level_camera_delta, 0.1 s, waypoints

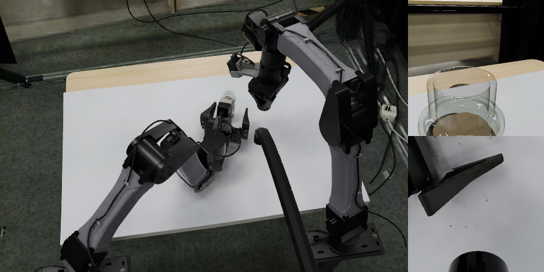R 166 888 718, 0 100 -1, 55 0 83, 41. L 82 995 769, 28 -4 96, 96 -4 -28, 89. Camera 1043, 1 83 56, 100 -1 0

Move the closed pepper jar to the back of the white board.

R499500500500501500459 L497504504500502504501
